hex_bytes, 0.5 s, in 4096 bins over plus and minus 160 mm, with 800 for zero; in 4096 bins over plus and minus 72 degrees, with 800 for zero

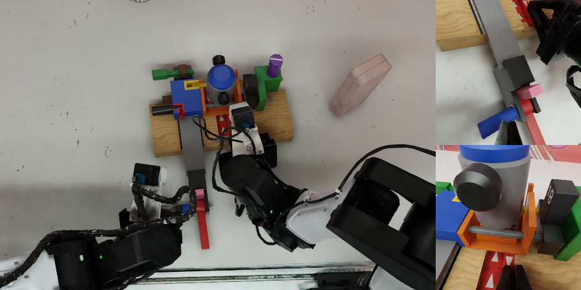R 65 812 298, -20 40 90, 97 -5 24, 7. L -39 797 139, 46 68 57, 89 -39 -25, 0. Camera 854, 4 95 31, 100 -4 0

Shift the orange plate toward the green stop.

80181680B7F07F5805F097B785980F7C3860758FFF
